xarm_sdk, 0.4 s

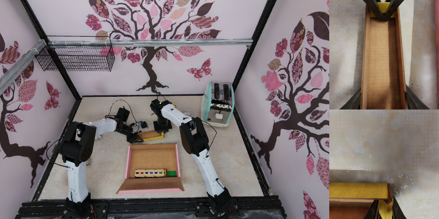R 409 -58 19, 0 4 -100, 17 -98 -4, 18. L 387 72 14, 9 -62 -78, -99 -16 2, 53. Camera -143 -54 879, 65 -2 -76, -3 -100 0
right.set_servo_cartesian([409.1, -57.5, 18.9, -177.5, -0.3, 10.0])
right.set_gripper_position(162)
left.set_servo_cartesian([387.1, 72.3, 14.1, 178.7, -38.9, -79.7])
left.set_gripper_position(483)

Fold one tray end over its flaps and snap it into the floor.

right.set_servo_cartesian([409.1, -57.5, 18.9, -177.5, -0.2, 9.9])
right.set_gripper_position(145)
left.set_gripper_position(442)
